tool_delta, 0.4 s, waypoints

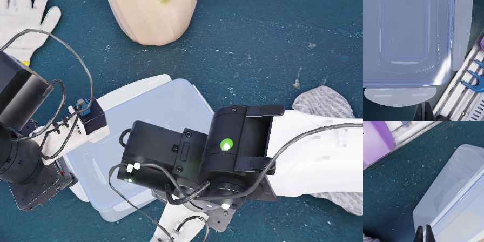R 10 610 236, -15 95 27, -86 -26 44, 0. L -157 595 255, 38 91 15, 51 -7 -86, 0. Camera 731, 0 86 50, 100 0 0

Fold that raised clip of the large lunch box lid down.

R500502500500499500500 L486486506509492500500
